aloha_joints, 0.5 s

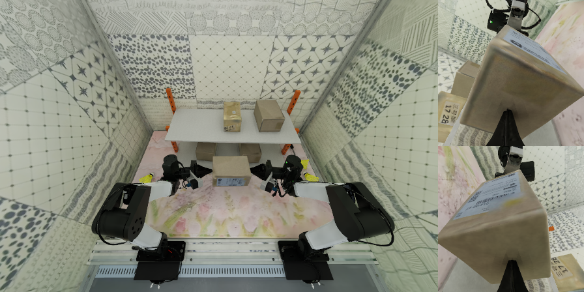R joints 9 92 32 52 -72 -81, 302 -95 184, 15 99 -6, 33 0 95, 0. L joints -8 93 33 49 74 71, 302 99 182, 13 -99 -5, -52 -2 -85, 0. Camera -36 57 783, 63 0 -77, 0 -100 0
[-0.144, 1.617, 0.577, 0.847, 1.287, 1.233, 0.00, 0.164, 1.614, 0.560, 0.906, -1.257, -1.405, 0.00]

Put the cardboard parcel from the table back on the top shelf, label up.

[-0.090, 1.410, 0.730, 0.449, 1.354, 0.862, 0.00, 0.280, 1.456, 0.744, 0.614, -1.161, -0.960, 0.00]
